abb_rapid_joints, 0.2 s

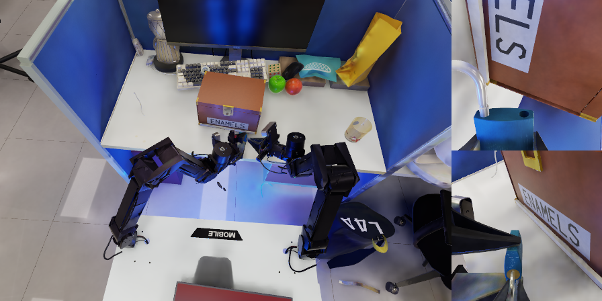R joints 9 111 39 53 -51 -1, 391 -110 72, 47 85 -24, 82 -52 -26, 1. L joints -50 126 59 51 -17 -108, 402 -80 70, 82 -51 -25, 35 11 93, 37. Camera -118 -21 908, 48 1 -88, 6 -100 2
T_ROB_R: MoveAbsJ [9.3,111.4,39.1,52.8,-51.2,-1.2], vmax, fine, tool0;
T_ROB_R: g_MoveTo 1.2;
T_ROB_L: MoveAbsJ [-49.9,125.8,58.9,51.4,-16.7,-108.4], vmax, fine, tool0;
T_ROB_L: g_MoveTo 37.5;

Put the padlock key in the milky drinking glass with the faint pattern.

T_ROB_R: MoveAbsJ [8.7,110.7,38.6,52.4,-51.7,-1.5], vmax, fine, tool0;
T_ROB_R: g_MoveTo 0.0;
T_ROB_L: MoveAbsJ [-49.9,125.8,58.8,51.6,-16.6,-108.4], vmax, fine, tool0;
T_ROB_L: g_MoveTo 26.6;
